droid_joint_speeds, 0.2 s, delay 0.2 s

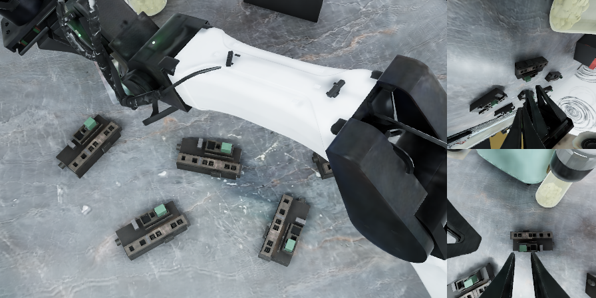R joints 52 130 104 -31 15 22, 379 117 69, 54 25 -80, 44 -90 1, 27. L joints -5 122 101 -74 35 -29, 385 180 103, -10 -57 -82, 48 -75 46, 0. Camera -5 -1 701, 37 -1 -93, 0 -100 1

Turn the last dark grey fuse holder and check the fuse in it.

[0.00, 0.04, -0.02, 0.03, 0.00, 0.00, 0.71, 0.00, 0.00, 0.00, 0.00, 0.00, 0.00, 1.00]
